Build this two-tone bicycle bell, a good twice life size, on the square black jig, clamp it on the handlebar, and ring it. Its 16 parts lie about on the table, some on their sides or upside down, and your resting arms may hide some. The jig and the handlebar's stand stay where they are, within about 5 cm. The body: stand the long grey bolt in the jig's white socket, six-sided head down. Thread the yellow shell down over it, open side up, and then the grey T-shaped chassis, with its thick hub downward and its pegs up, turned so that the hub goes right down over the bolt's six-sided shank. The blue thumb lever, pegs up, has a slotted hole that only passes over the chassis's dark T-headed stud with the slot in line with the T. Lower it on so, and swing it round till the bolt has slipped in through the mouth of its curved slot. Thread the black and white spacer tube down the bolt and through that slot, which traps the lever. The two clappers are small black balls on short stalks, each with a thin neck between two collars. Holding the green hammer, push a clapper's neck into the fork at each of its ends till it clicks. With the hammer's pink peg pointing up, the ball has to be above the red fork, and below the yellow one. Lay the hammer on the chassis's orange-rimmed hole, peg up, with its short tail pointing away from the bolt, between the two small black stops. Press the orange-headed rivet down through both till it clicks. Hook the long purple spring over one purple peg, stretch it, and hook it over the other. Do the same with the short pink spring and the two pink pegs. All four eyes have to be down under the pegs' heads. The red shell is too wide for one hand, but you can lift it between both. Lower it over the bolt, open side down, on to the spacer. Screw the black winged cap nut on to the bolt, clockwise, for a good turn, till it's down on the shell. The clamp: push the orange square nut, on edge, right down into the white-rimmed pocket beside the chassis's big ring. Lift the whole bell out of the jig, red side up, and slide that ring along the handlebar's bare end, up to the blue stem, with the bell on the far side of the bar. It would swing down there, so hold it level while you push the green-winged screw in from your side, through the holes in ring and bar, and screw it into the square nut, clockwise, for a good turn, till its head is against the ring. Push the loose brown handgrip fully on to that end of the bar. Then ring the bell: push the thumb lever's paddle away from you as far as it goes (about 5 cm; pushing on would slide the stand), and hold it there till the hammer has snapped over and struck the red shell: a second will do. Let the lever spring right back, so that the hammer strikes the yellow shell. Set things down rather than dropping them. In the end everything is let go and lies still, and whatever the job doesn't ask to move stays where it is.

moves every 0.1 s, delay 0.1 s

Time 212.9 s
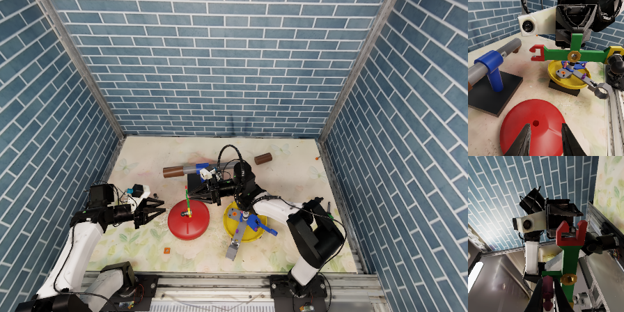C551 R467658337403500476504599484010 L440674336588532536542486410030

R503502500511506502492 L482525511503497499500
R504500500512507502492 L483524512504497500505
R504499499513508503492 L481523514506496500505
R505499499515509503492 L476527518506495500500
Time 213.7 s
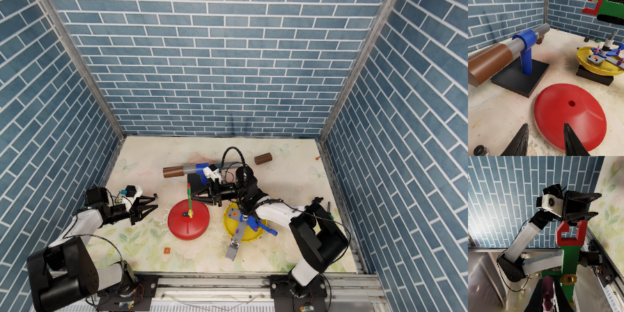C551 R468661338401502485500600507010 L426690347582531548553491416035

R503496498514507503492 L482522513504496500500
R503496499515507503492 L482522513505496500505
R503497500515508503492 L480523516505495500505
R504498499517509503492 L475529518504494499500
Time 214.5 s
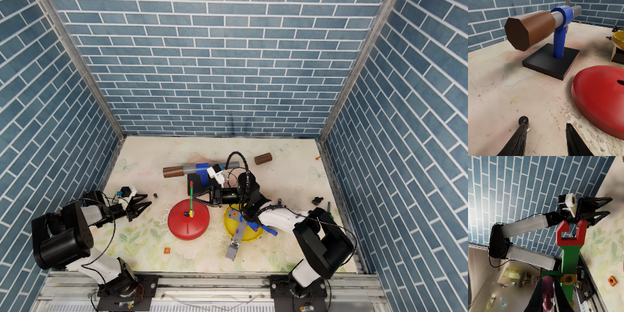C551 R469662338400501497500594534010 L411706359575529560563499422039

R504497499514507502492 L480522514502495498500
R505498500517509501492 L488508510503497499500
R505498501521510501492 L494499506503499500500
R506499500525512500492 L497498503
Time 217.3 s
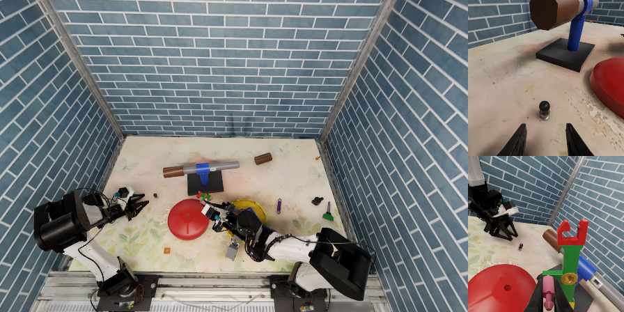C551 R478672337420502559551450570010 L406711362572527564566498425039

R513499504521514485492
R513501504520515484492
R514503504520515483492
R514504505519515482492
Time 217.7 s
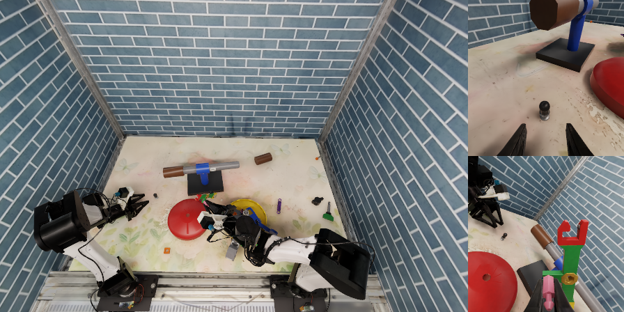C551 R479672337425501566548432555010 L406711362572527564566498425039

R514507505518515481492
R514507505517515481492
R514508504517515481492
R514507504517515480492
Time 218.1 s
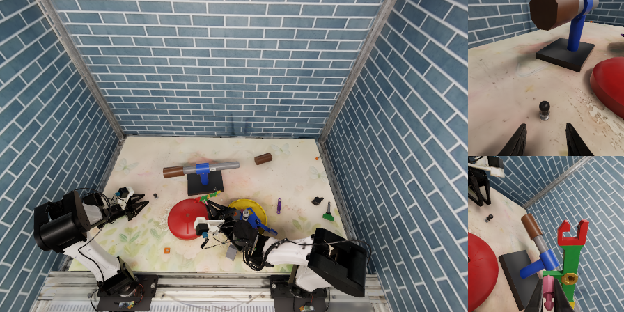C551 R481673337434501575537413534010 L406711362572527564566498425039

R515507504516515479492
R515506504516514479492
R515505504515514480492
R512504503511511486492
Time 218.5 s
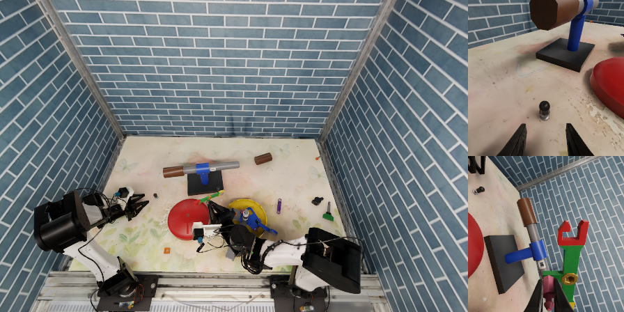C551 R482674338441502581522404518010 L406711362572527564566498425039

R510503502506508492492
R509501501503506497492
R508500501501504499492
R506501500501503500492
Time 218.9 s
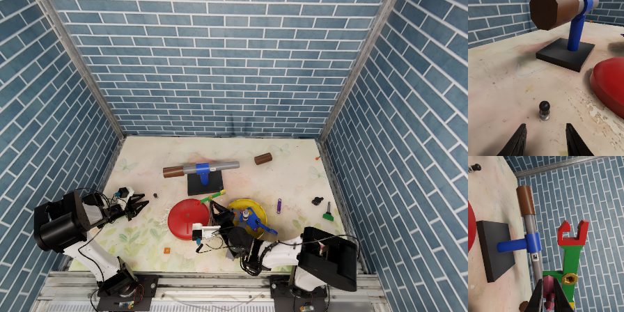C551 R483675338446501584513401509010 L406711362572527564566498425039

R506502500
R505502499
R503502499
hold
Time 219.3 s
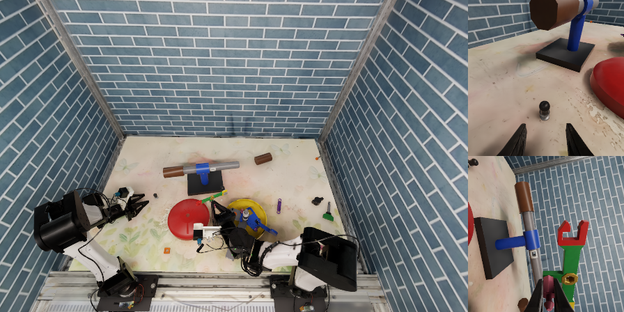C551 R485675338448500585513401508010 L406711362572527564566498425039

hold
hold
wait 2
L505504506501503500500
L510508511501506500500
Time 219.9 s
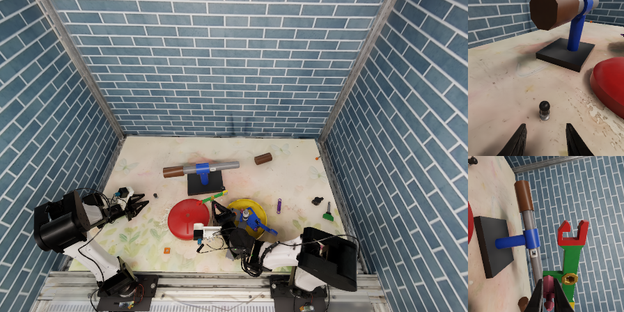C551 R485675338448500586513401508010 L406712362572527564566498425039

L513510514501508500500
L515508512502508500500
L513506509502507500500
L510503505502505500500
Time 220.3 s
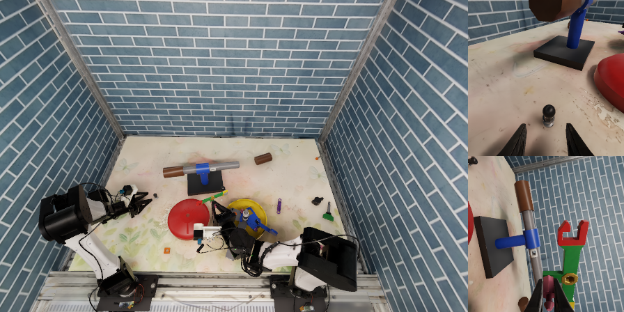C551 R485675338448500586513401508010 L408715366576527559562498422039

L509502504502504500500
L510501504502503500500
L511501505502503500500
L512502505
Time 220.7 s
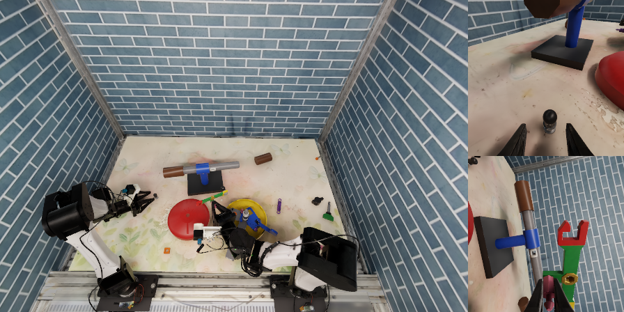C551 R485675338448500586513401508010 L410716368578526557559500420039

L510502504
L508503501
L506503498
L506503497497500499500
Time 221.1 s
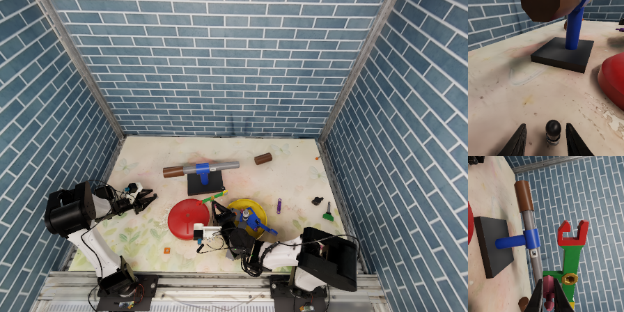C551 R485675338448500586513401508010 L411716370578525557558503419039

L506504496497500499500
L506504495497500499500
L505504496
L502502499
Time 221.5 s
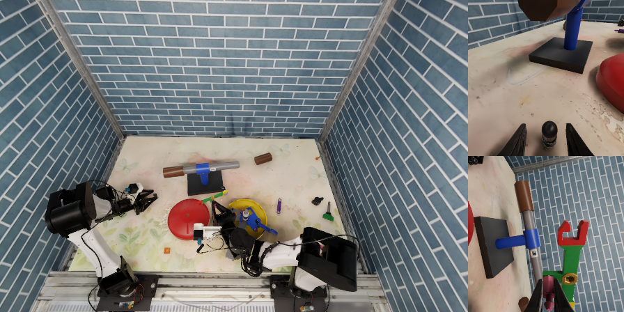C551 R485675338448500586513401508010 L413716369579525556558501419039

hold
hold
hold
L500501500500500500460
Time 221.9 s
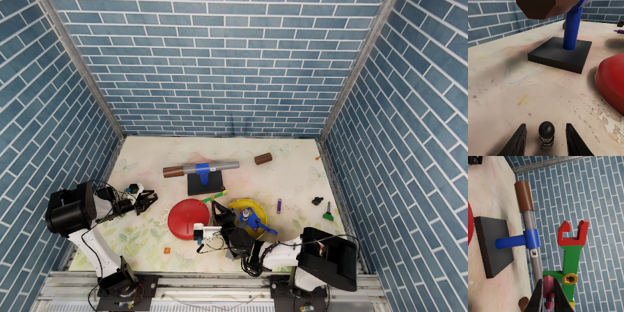C551 R485675338448500586513401508010 L413717369579526556558500419039

L500500500500500500460
L500500500500500500483
L500500500500500500486
L500500500500500500486
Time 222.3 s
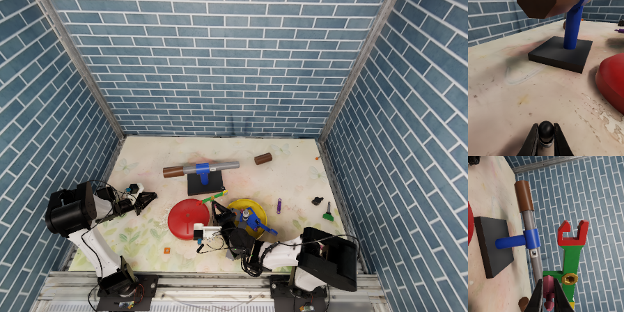C551 R485675338448500586513401508010 L413717369578526557558500419014

L500500500500500500486
L500491500
L500481500
L500472500
L500464500
L499472501
L499483502
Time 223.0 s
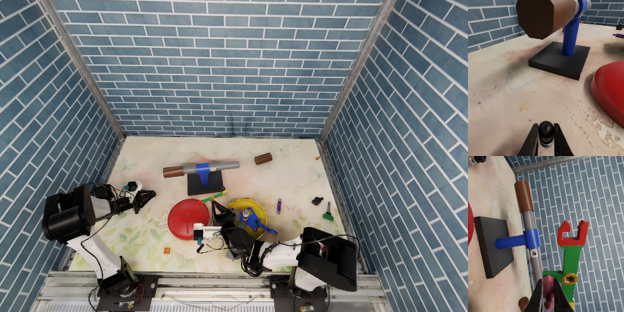C551 R485675338448500586513401508010 L413709369578526557559500419015

L499492502
L499493502
L499493503
L498492503
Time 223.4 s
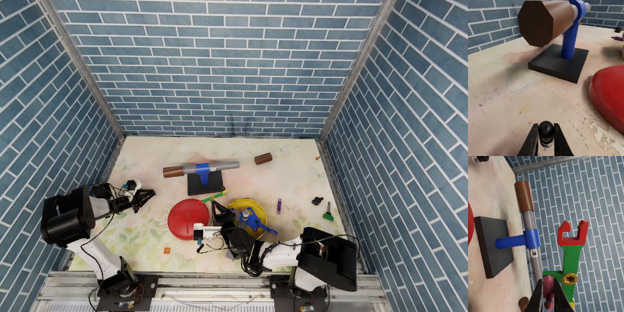C551 R485675338448500586513401508010 L413709368578526556559498419015

L498492503
L499493503
L499495501
L500498501
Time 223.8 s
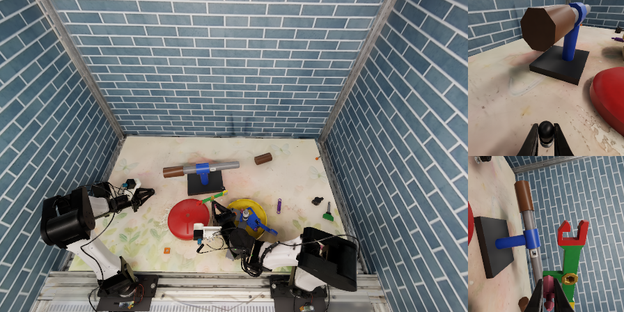C551 R485675338448500586513401508010 L413708369578526556559499419015

hold
hold
L508484494503505506490
L517470488506509512490
L524459483508512518490
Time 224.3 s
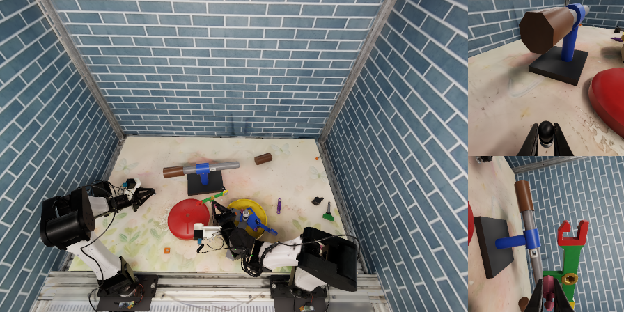C551 R485675338448500586513401508010 L415703369579528555556504417015

L526460478507513520490
L526472474503513520490
L525481472501513520490
L525486471500513520490
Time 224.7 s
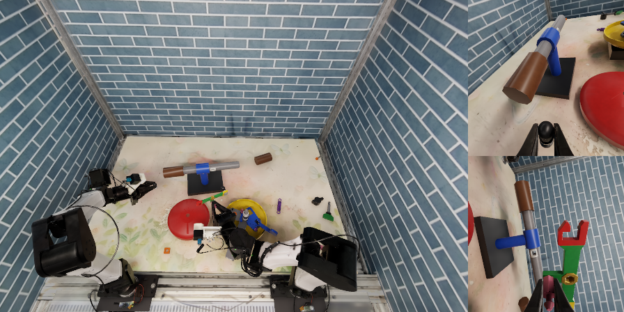C551 R485675338448500586513401508010 L422687365579536549542525413015

L524486472501512521490
L523486473503512522490
L522486475503512522490
L521488476503512522490
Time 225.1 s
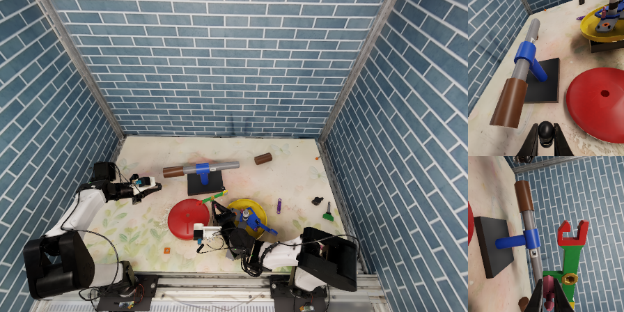C551 R485675338448500586513401508010 L433677357576551540520540411015

L519490478503512522490
L518492478504511523490
L517492479504511523490
L516492479505511523490
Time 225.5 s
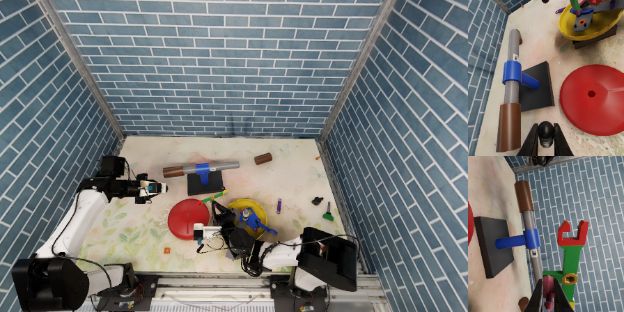C551 R485675338448500586513401508010 L441672352571562534500548412015

L515493481505510523490
L514495482505510524490
L514496483506510524490
L513497484506509524490
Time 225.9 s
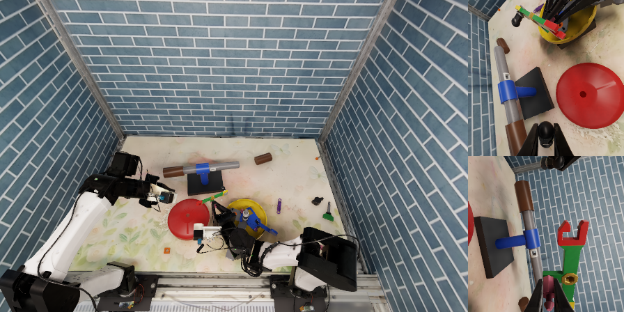C551 R485675338448500586513401508010 L450666345562573530476553419015

L512498485507509525490
L511499486507509525490
L511500488508508525490
L511505490507508525490
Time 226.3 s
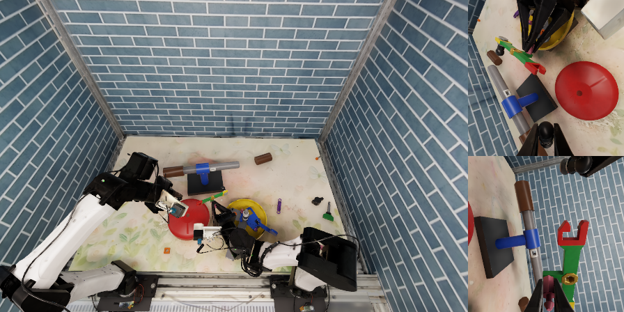C551 R485675338448500586513401508010 L458662338551581529453554430015

L511508491507507526490
L510511493507506525490
L507512496507505522490
L504512498506503519490
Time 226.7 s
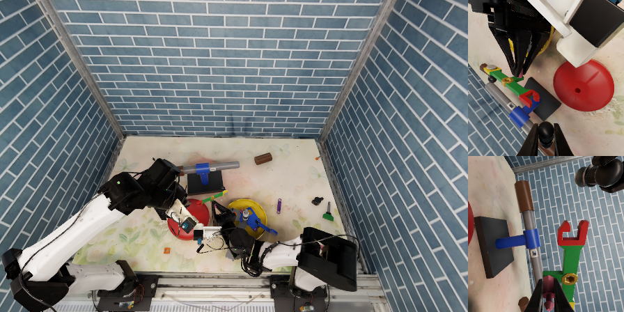C551 R485675338448500586513401508010 L466662331535589530431546444015

L499509503504500513490
L500508503504499511490
L501507503504499510490
L504508501503500510490
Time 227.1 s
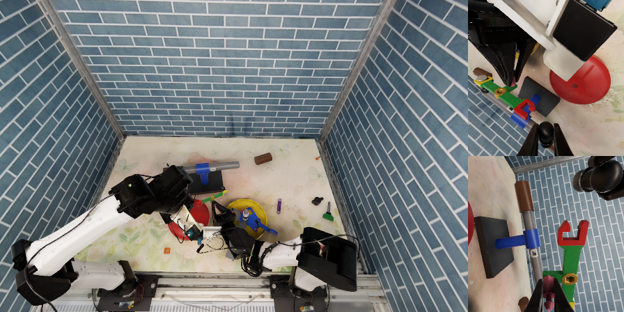C551 R485675338448500586513401508010 L467663330528590533425541449015

L506508501503501509490
L504508502503500509490
L504508501503500509490
L503507502502500508490
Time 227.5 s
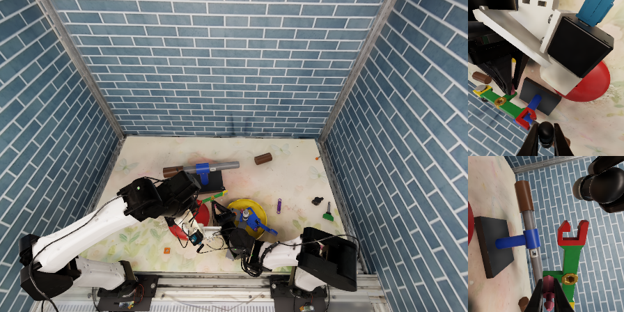C551 R485675338448500586513401508010 L469664328522591535420537454015

L501506504502499506490
L499505505501498505490
L499505505501498504490
L500505504500498503490
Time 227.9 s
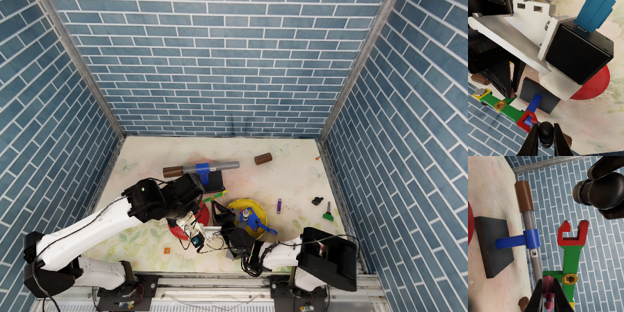C551 R485675338448500586513401508010 L470664328520591536418536455015

L500505504500498503490
L500504503500498502490
L500502502
hold
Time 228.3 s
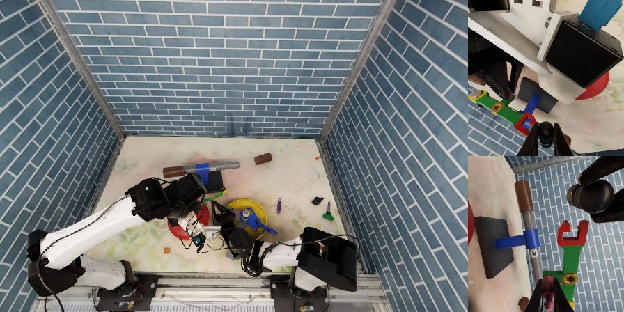C551 R485675338448500586513401508010 L470666328518592535418534454015

hold
hold
L502501501
L504502501500499501490
L505503502500498501490
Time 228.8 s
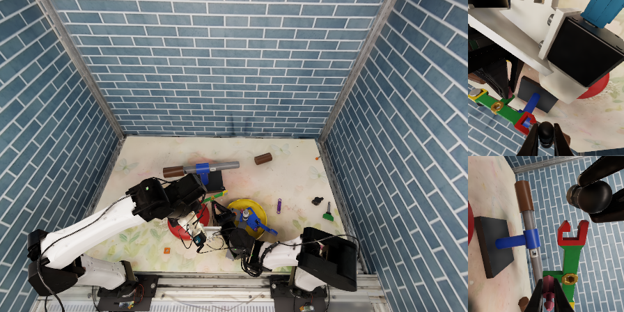C551 R485675338448500586513401508010 L470666329517592536418534453015

L505503503500497500490
L502502502
L501500502
L502500502
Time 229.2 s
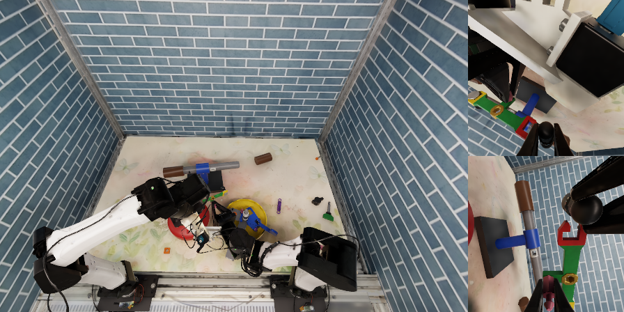C551 R485675338448500586513401508010 L471667329515592536419533451015

L504500502
L505500503
L506500504
L506500504
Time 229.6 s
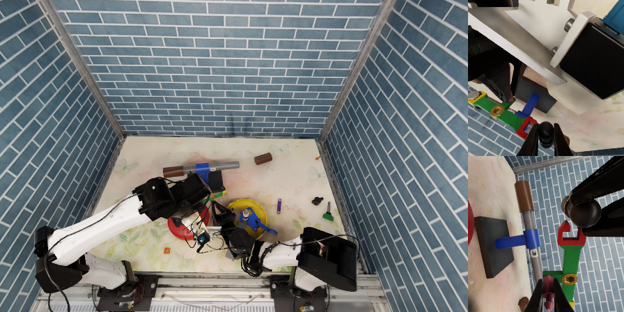C551 R485675338448500586513401508010 L472667329515592536419532451015

L506500504
L506500504
L506500504
L505499503
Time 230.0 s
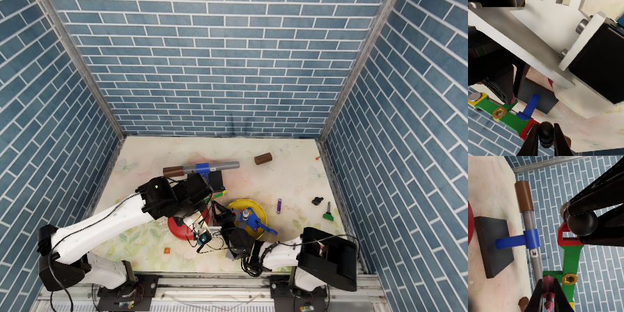C551 R485675338448500586513401508010 L473667330515592536419532451015

L504499503
L503499502
L503499502
L503499502
L502499501
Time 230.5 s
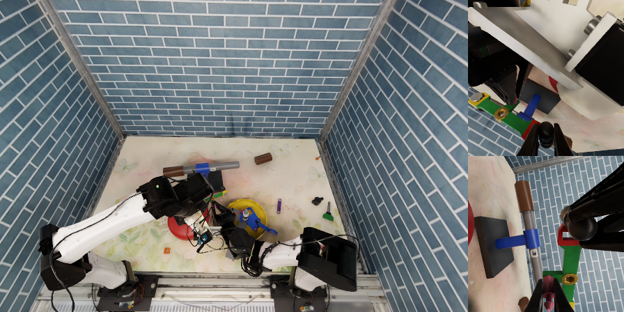C551 R485675338448500586513401508010 L473667330515592536419533451015

L502500501
hold
hold
hold
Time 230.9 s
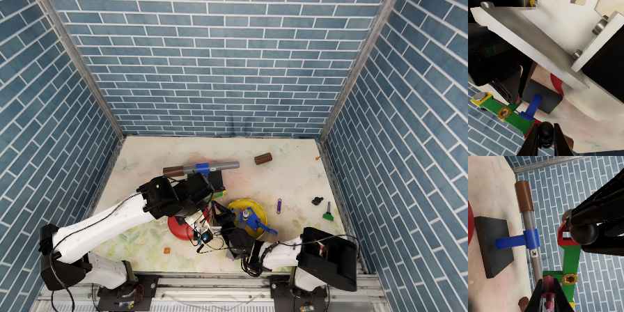C551 R485675338448500586513401508010 L474667331516592537420534451015

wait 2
L501501500500503502490
L502501500501507502490
L505501502501507502490
L507500503501506502490
L506500503501504501490
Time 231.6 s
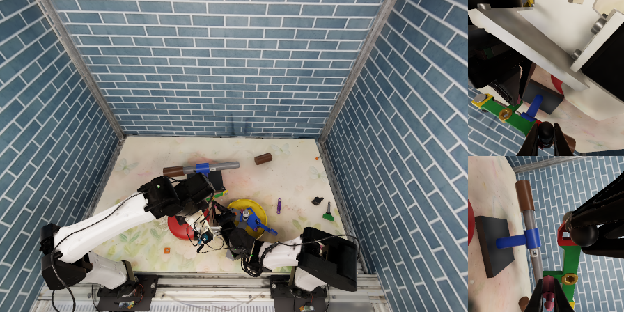C551 R485676338449501586513401509010 L474667331516592536418533453015

L507500504501503500490
R498498499 L509500504
R498498499 L509500504
R498498499 L508500503
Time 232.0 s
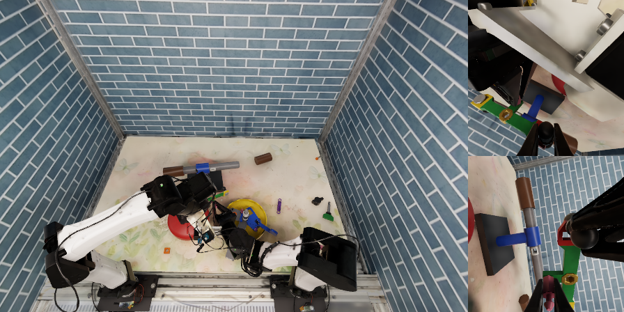C551 R485676339450501586512401509010 L475668332515592536417531454015

R498497499 L507499502
R498497499 L507498502501503499490
R498497499 L507498502501503499490
R498497499 L506498502501503499490
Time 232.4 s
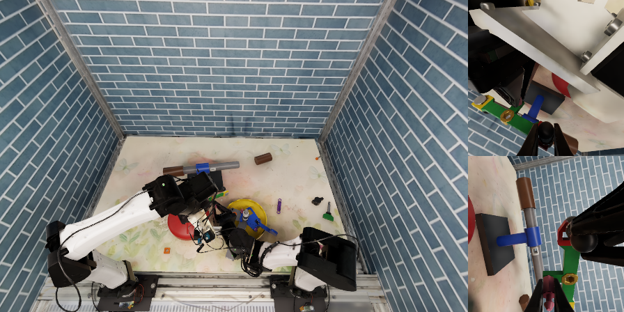C551 R485676338449501586512401509010 L476668332515592536417531454015

R500498500 L503499501
L502499501
L502499501
L502499501
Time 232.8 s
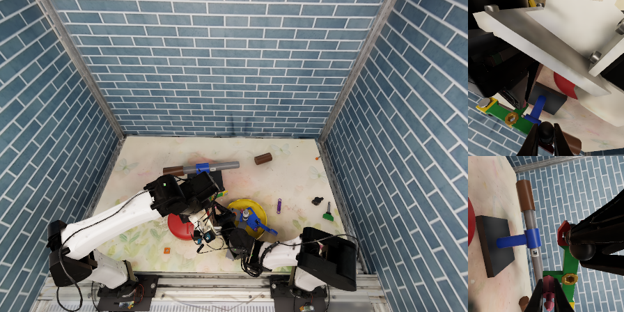C551 R485676338448501586512401509010 L476668332515592536416531456015

L502499501
L502499501
L502499501
L502499501
L503499500
L503499500
L501499500
L499500500
L499500500500500500514
L500500499500500500513
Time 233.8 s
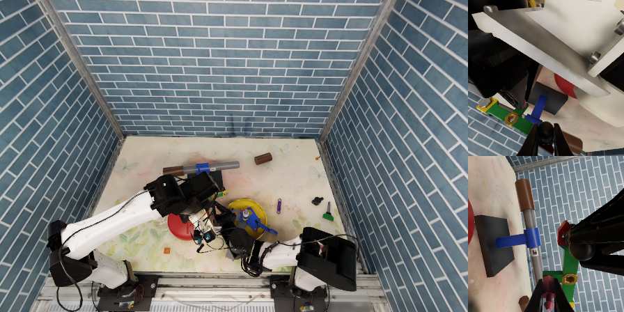C551 R485676338449501586513401508010 L477668332515592537416531456015

L500500499500500500511
L495502498
L495502498
L495502498
L495502498
L495502498
L495502498
L495502498
L495501498
L495502498
L495501499
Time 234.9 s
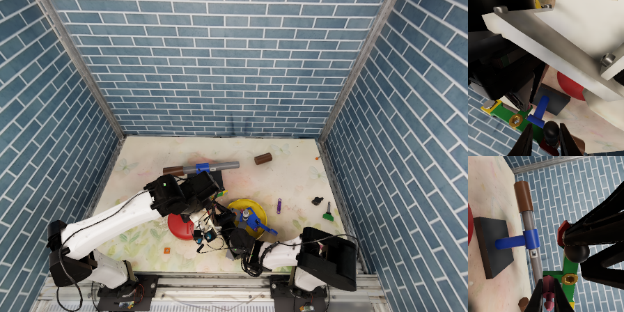C551 R485675338448500585514401508010 L478668333517591537416533457026

L496501499
L497501499
L498501499
hold
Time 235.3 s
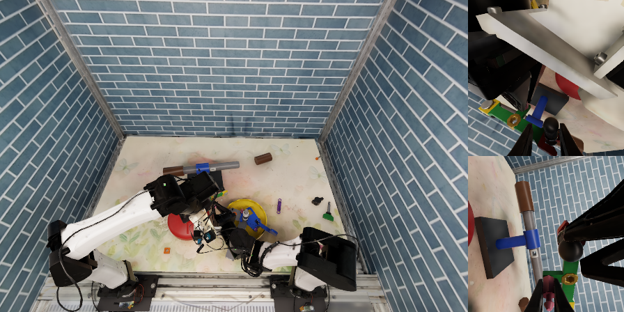C551 R485675338448500585513401508010 L477668332516592536416532457026

hold
hold
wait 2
L497485495
L495472490
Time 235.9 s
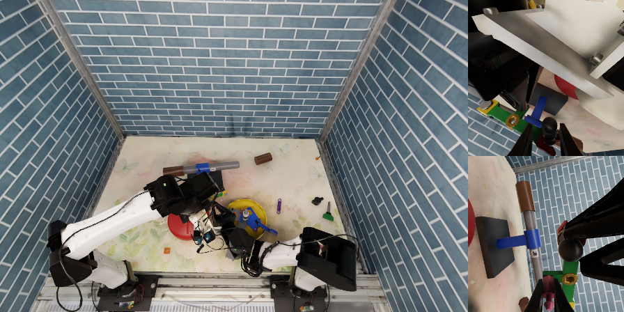C551 R485676338448501585513401509010 L477668332515592536416531456026

L489463502500497498500
L484463514499494496500
L484478515498494498500
L479501511496490497500
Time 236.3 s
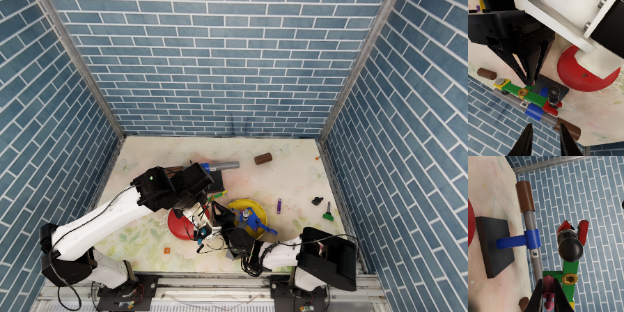C551 R485676338448501585513401509010 L473657334517591539419535454026

L477519503494486494500
R503505492495500502492 L472525504493482491500
R506511484491500503492 L471518510495477486500
R507503493484500506492 L474511518497476484500
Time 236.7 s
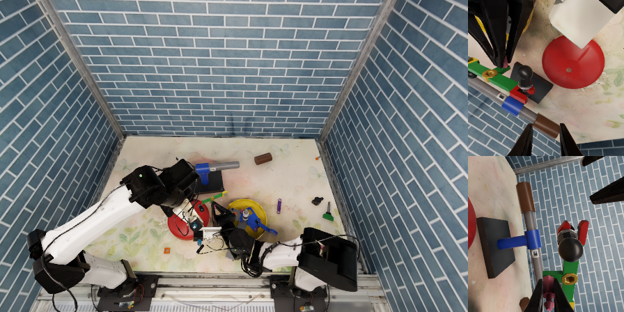C551 R484675337447501585514401510010 L462663336512593535427533440026

R508497509478501507492 L475510522497476483500
R506498514482502504492 L488505517498484487500
R502500512479502504492 L488505518498484487500
R501512507475500503492 L485506520497483486500
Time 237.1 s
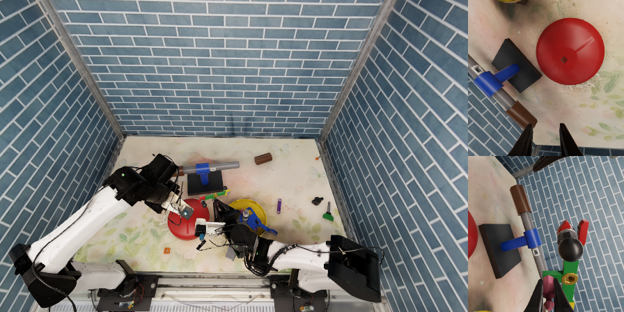C551 R487670338448507585525406523010 L450666341513592536447538424026

R501515504479500501492 L487505516497486488500
R503511504478502504492 L484505518498485488500
R504512502476503505492 L483505519498484487500
R503510502481502504492 L487504516498487489500
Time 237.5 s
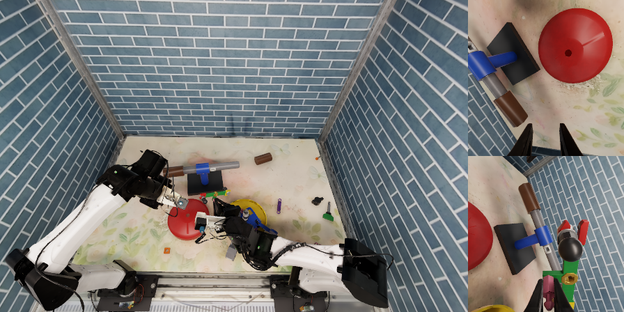C551 R487671339448522583528413541010 L443669346515592536464539415026

R505508502480504505492 L484504519498485488500
R506509502477505506492 L482506520498483487500
R504507502481505505492 L486506517498486489500
R505505502480507506492 L483507519498485488500
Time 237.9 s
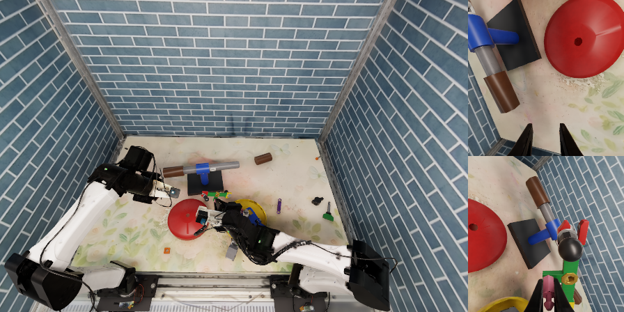C551 R488672339449534579534424555010 L433671350516592536484539409026

R506508501478508506492 L481508522497484487500
R505507502482507505492 L485508519497487489500
R506508502481509505492 L495507514498492492500
R506512501478510504492 L506504508499498494500
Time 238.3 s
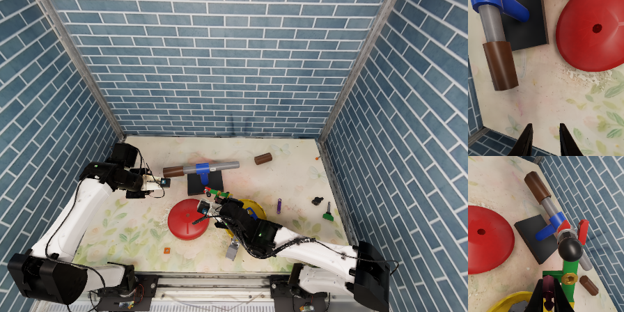C551 R489671339451544576543437564010 L425673355517591537502537407026

R506512502475512505492 L508502506500500495500
R507512503473514506492 L507502506500500496500
R508516501473515505492 L506502506499500496500
R509518500472516504492 L505503505499500497500
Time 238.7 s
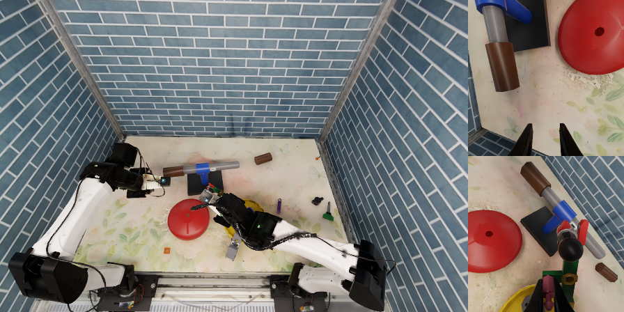C551 R490670340456555571555454570010 L426673355519591537504537407026

R509519499472517503492 L504502504
R509518499473518504492 L502499502
R509517499474519503492 L501498501
R510518498474520503492
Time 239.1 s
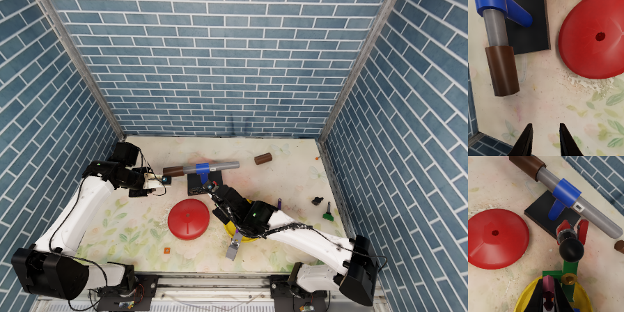C551 R491672341462568562568475569010 L427674356521591536505536407026

R510517499474521502492
R511517498475521502492
R511517498475522501492
R511517497476522500492
